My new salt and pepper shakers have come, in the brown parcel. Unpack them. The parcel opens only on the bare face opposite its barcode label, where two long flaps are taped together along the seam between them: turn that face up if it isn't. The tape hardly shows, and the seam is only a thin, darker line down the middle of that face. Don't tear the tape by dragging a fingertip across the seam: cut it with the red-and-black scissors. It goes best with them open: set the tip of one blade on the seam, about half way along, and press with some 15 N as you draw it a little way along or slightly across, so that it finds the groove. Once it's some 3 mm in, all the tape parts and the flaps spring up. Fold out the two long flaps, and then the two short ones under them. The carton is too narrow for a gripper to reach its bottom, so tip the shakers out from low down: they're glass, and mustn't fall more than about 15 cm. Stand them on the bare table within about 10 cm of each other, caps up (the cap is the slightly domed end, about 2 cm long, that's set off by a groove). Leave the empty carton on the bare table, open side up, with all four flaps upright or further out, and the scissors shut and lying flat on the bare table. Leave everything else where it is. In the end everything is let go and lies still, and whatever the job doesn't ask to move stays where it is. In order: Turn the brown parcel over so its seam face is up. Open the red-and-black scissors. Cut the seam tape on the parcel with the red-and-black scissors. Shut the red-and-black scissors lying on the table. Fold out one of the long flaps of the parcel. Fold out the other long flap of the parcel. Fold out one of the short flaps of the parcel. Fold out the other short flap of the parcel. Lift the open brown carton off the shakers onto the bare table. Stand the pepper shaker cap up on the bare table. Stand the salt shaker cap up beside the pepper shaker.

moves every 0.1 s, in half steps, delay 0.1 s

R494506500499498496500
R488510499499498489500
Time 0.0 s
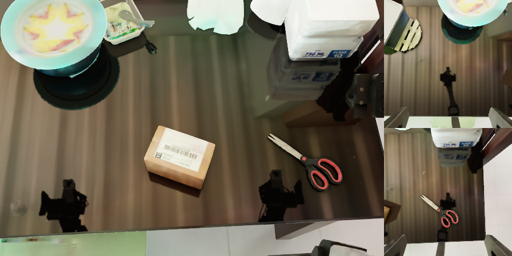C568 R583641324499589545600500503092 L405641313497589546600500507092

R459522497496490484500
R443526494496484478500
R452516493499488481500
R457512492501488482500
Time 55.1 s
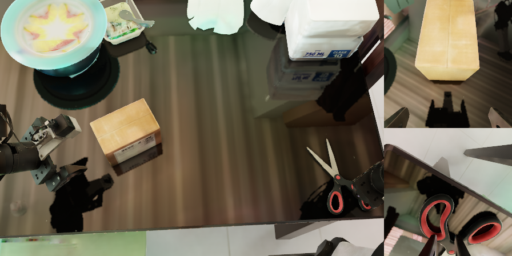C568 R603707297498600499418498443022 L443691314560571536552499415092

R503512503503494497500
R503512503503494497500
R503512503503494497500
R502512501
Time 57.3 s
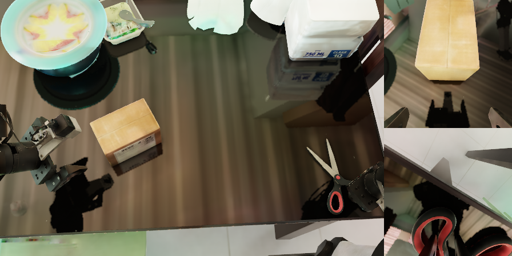C568 R603713297500600499420499440022 L443691314560571536552499415092

R500500500
R500500500500500500500
R500498500
R500496500
R500494500
R500494500
R498494499500500500478
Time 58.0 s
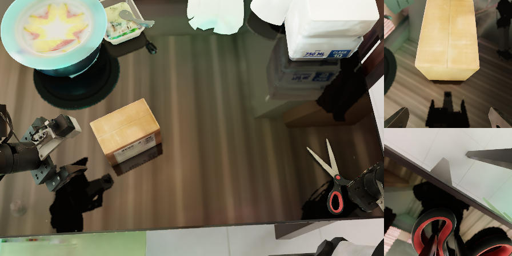C568 R603713297500600499420499440022 L443691314560571536552499415092

R498494499500500500478
R499494498499500502491
R499494498500502500491
R498494499500502500491
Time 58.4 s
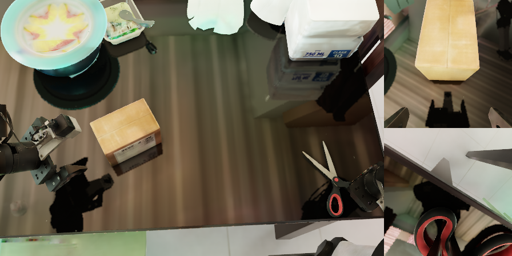C568 R603713297500600499420499440009 L443691314560571536552499415092

R499494498
R499494498
R498496499
R498496499
R499496502
R501496502
hold
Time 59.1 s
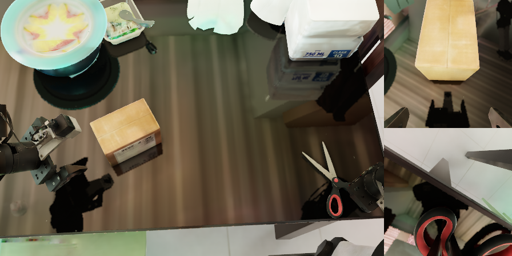C568 R603713296500600499420499440009 L443691314560571536552499415092

hold
hold
R494482490495500505491
R486466477490498507491
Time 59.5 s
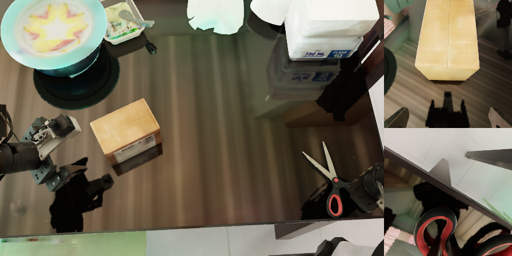C568 R602713296499600498420498440009 L443691314560571536552499415092

R496442499496490499491
R509428521505480491491
R510434544510466486491
R507446556511458484491
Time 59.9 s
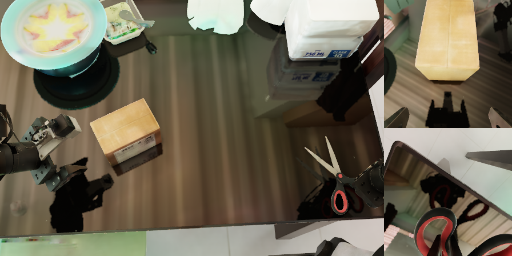C568 R603702300503600501424503435009 L443691314560571536552499415092

R502460559509452484491
R503464563509450482491
R501466569510448480491
R497468576510448478491
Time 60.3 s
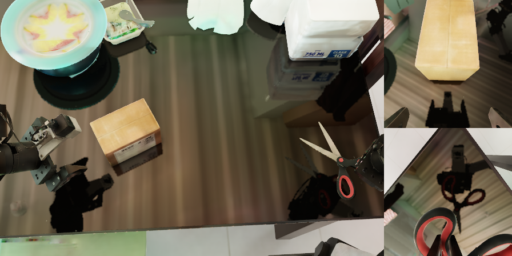C568 R602695309510599509442513420009 L443691314560571536552499415092

R494470581512448479491
R495472586513448477491
R493472592515448475491
R491470597518450474491
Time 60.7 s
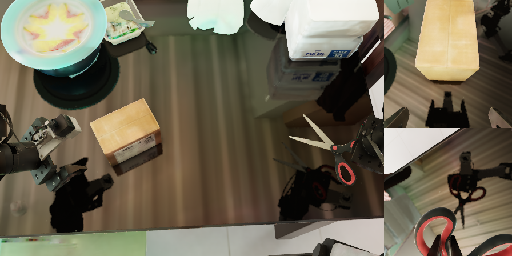C568 R598690318515598516465520408009 L443691314560571536552499415092

R486468602520450474491
R481466605522450475491
R476466608524450474491
R472464606524450474491
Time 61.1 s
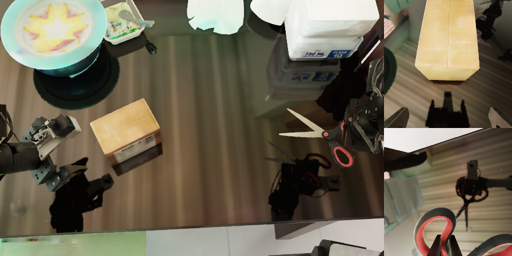C568 R592685329518595526492528404009 L443691314560571536552499415092

R466462607526452474491
R462458606528454475491
R475468589524466480491
R473466588524466480491
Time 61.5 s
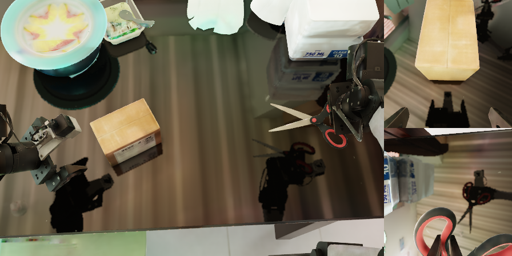C568 R584680338519591537516535408009 L443691314560571536552499415092

R466464590525464478491
R470468585524470480491
R459462586528468481491
R457460588529466479491
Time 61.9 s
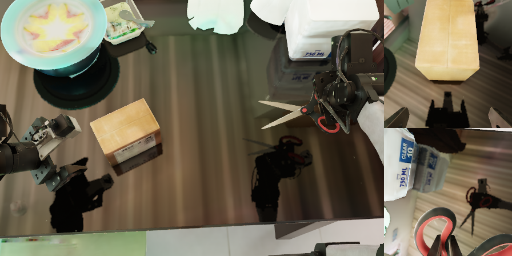C568 R578677344519588545533537413009 L443691314560571536552499415092

R460462582528470483491
R451458586530470483491
R445456586530468481491
R448456581530470483491
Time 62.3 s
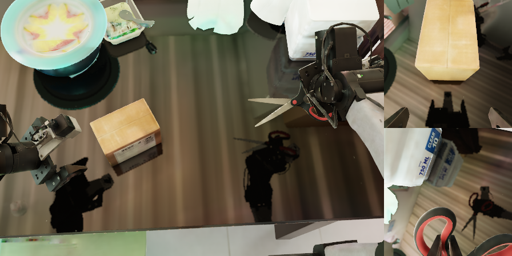C568 R570674350516583553549540422009 L443691314560571536552499415092

R442454581532470482491
R438450580534470483491
R440452579532472484491
R435450577533472484491
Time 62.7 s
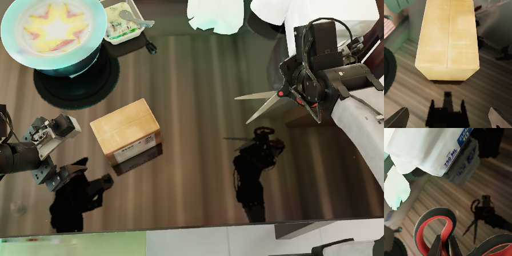C568 R559670355512579561563541434009 L443691314560571536552499415092

R429448574535470485491
R430450570535472485491
R423446568537472486491
R420440569539472486491
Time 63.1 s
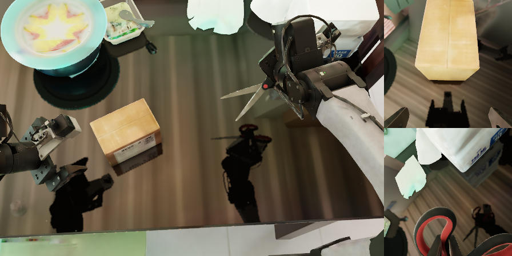C568 R549666358508573568575541448009 L443691314560571536552499415092

R421440565539474488491
R416438562539474488491
R413438557539474488491
R410438554540474490491
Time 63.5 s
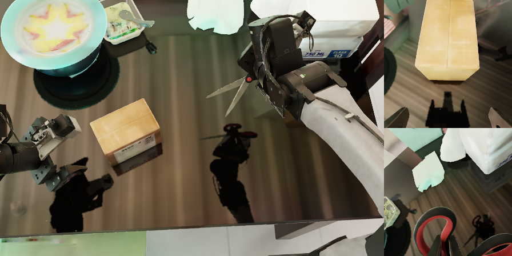C568 R537662361501567574584539463009 L443691314560571536552499415092

R407436549540474490491
R406434544542474491491
R403430543543474494491
R400432536543476495491
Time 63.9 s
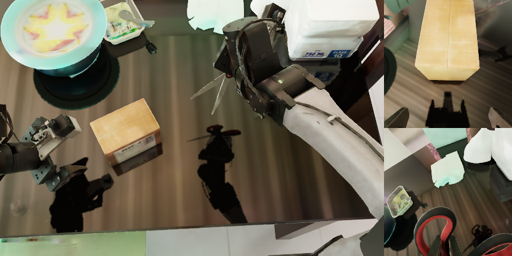C568 R524658361493560580591536481009 L443691314560571536552499415092

R400430532543476495491
R399430528543478495491
R423436530537484500491
R425438524537486502491
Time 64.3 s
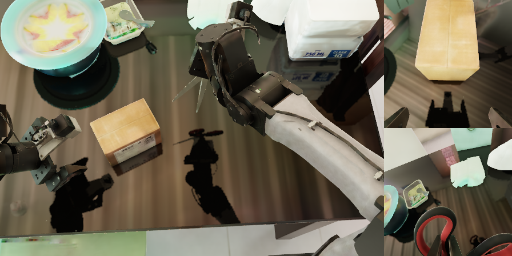C568 R510654359484552584595533497009 L443691314560571536552499415092

R420438519539484503491
R404436510539480503491
R419442515536484504491
R422440511536486506491
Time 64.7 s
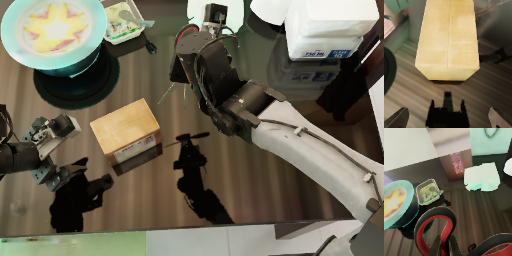C568 R499651356477546586595529510009 L443691314560571536552499415092

R421438507536486506491
R407438497538484506491
R418442502533486507491
R421444499533488509491
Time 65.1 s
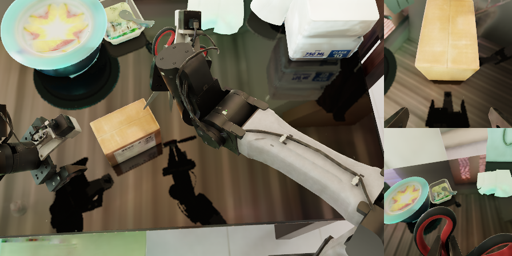C568 R489649351470541586594525521009 L443691314560571536552499415092

R423442495535488510491
R413440484537486510491
R424444489532488511491
R427450488532488513491
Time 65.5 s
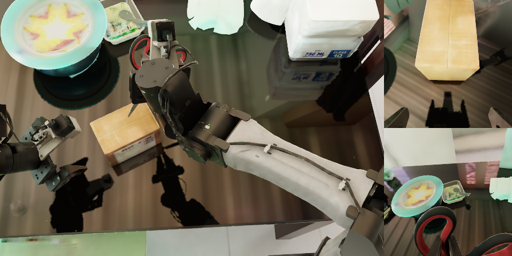C568 R479647345463535586593521532009 L443691314560571536552499415092

R430452489532490513491
R430454484532488513491
R432460483528488512491
R444472491525492513491
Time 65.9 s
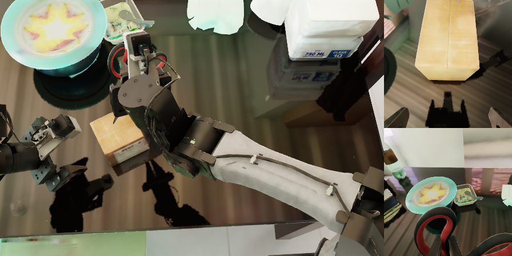C568 R470645339456529585590518540009 L443691314560571536552499415092

R456482500521496514491
R463488504519498514491
R470496504517498513491
R472498505516498511491
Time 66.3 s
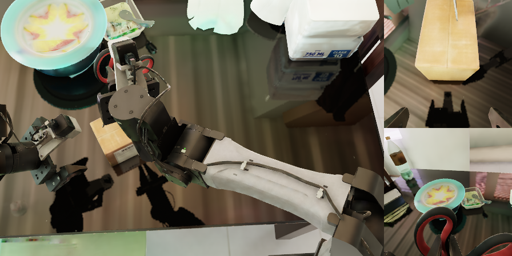C568 R466644337454525585588517543009 L443691314560571536552499415092

R475504508516498511491
R478506511514500510491
R482508512512500510491
R485506510512500510491
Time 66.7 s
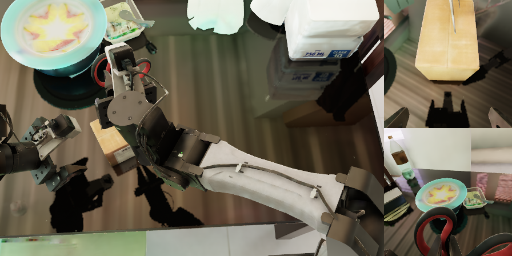C568 R465647337453525585588516544009 L443691314560571536552499415092

R485498510512500510491
R485494510511500511491
R482490512513500512491
R482490512513500512491
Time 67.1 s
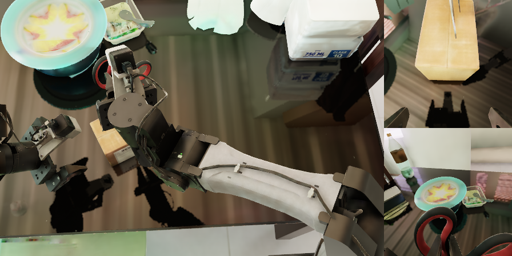C568 R466648337453525585588516544009 L443691314560571536552499415092

R482492512511500511491
R485494510511500511491
R487492509510500509491
R490482507511500511491
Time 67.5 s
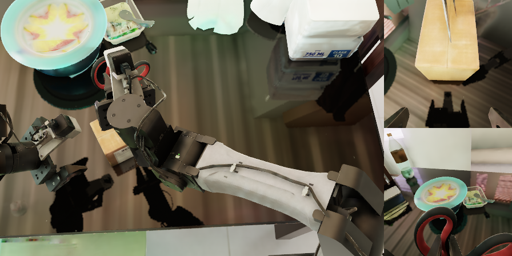C568 R465651337453525585588514545009 L443691314560571536552499415092

R492468506510502515491
R495464505508502515491
R497472503507500512491
R496480501504500507491
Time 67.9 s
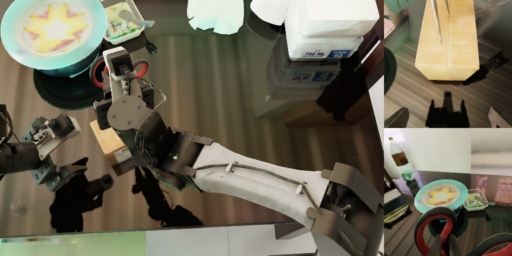C568 R464648338453520586588516545009 L443691314560571536552499415092

R498488499
R498496499
hold
hold
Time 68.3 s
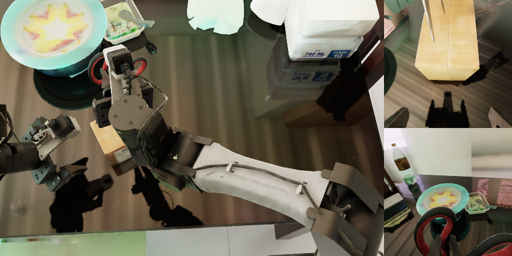C568 R463647338452518586588518545009 L443691314560571536552499415092

hold
R498502501499500502491
R495502503501500504491
R496512505
R496524507499500502491
R499538504497500497491
R503548503494500492491
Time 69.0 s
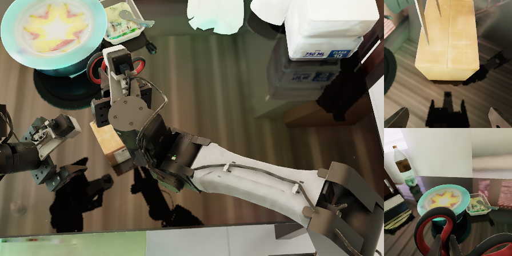C568 R463648339452516586587519545009 L443691314560571536552499415092

R506546500494500490491
R507538498494500492491
R510534493494500492491
R512530487494500492491
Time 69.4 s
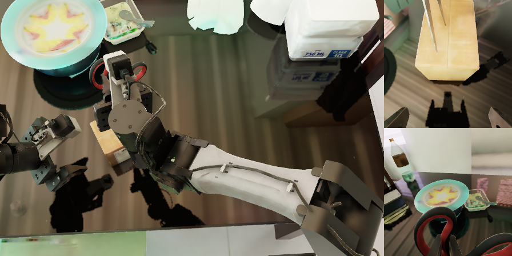C568 R463652338453519586588517545009 L443691314560571536552499415092

R515532483494500492491
R516532480494500490491
R517534476493498488491
R518536474491496487491
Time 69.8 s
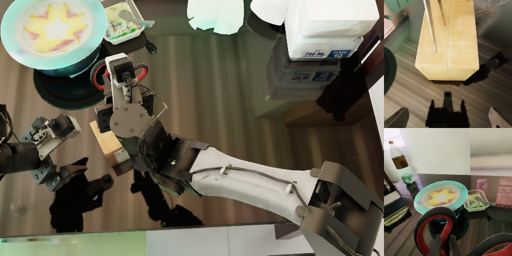C568 R464652338454517587588518543009 L443691314560571536552499415092

R518538472490496485491
R519540470490496485491
R519540470490496483491
R521540471488496482491
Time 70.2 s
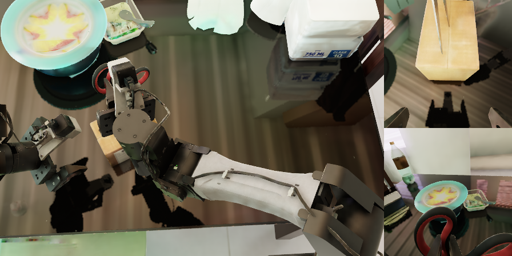C568 R465652336454516587588518544009 L443691314560571536552499415092

R519546468487496480491
R519552468486494477491
R516562473485494473491
R515572477483494470491
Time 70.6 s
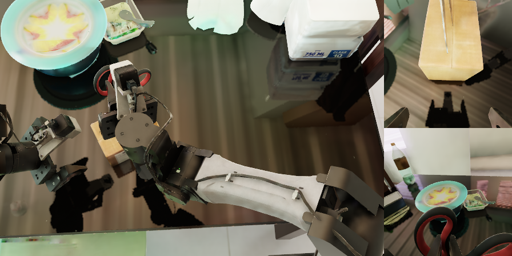C568 R466651335453516587588518544009 L443691314560571536552499415092

R511580482482494468491
R508586488481494465491
R506588493480494467491
R504590499481494465491
R502590501481494465491
R502592501480494467491
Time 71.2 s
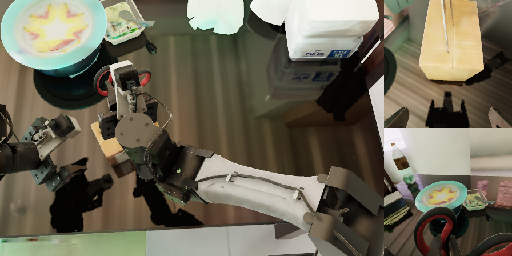C568 R465652335454516587588518544009 L443691314560571536552499415092

R503588497480494467491
R505584497481494470491
R503570497484494475491
R502556499487496480491
R501542498490494485491
R500528500491494489491
R497514503492496492491
R496500505495496496491
R497490503495496496491
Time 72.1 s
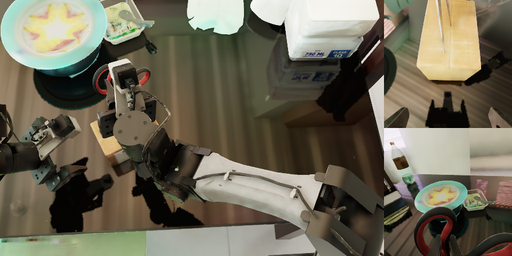C568 R465652336454516587588517544009 L443691314560571536552499415092

R499482502
R502476494
R505472489
R514464481
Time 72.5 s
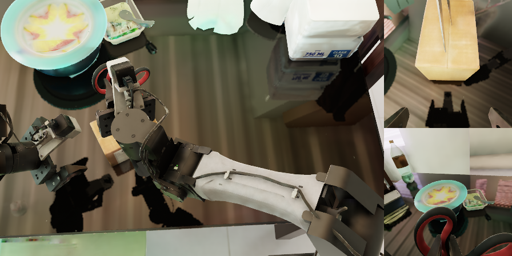C568 R465652336454518587589516543009 L443691314560571536552499415092

R518452472
R522432467
R524414467
R523404477
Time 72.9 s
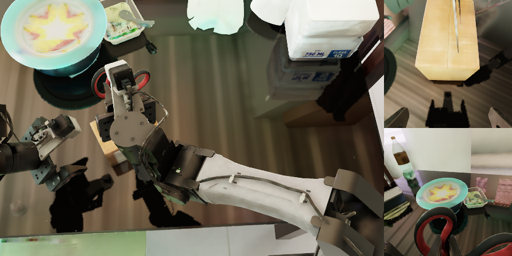C568 R465649332452520586588514545009 L443691314560571536552499415092

R522400488502502509491
R521422491500502508491
R521448493
R519464493
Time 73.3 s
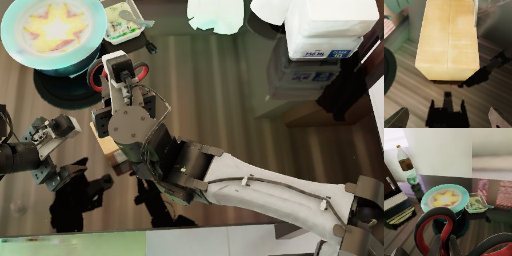C568 R465640331452518586588516545009 L443691314560571536552499415092

R519466493
R518462495
R516460494500502506491
R514460494500500506491
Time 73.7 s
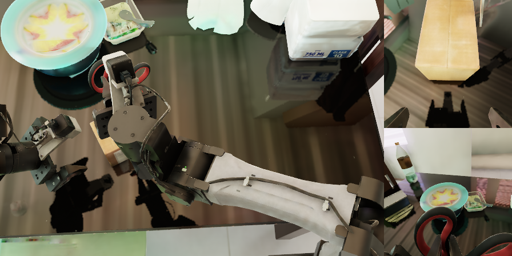C568 R466640331453520586588515545009 L443691314560571536552499415092

R511468497500500506491
R507486498
hold
R498512501
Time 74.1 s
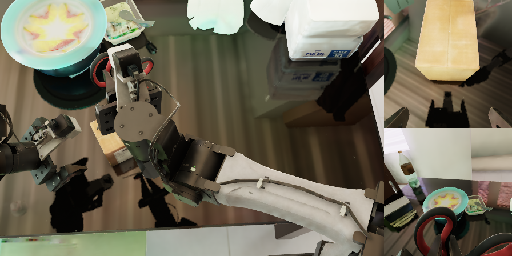C568 R468635330452517586587519545009 L443691314560571536552499415092

R498512501
R497510503
R498508501
R498508501
R498508501
R498508501
R498508501
R498508501
R498508501
R498508501
R496508501
R496506501
R496506501
R496506501
R490508506501498502491
R482508512503496505491
R476530526
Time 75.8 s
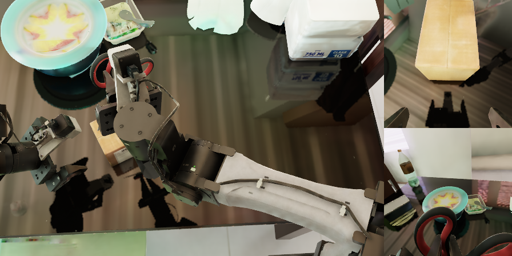C568 R467636330452518586587518545009 L443691314561571536552499415092

R473542536503498503491
R481540538
R485540531502500501491
R490530522
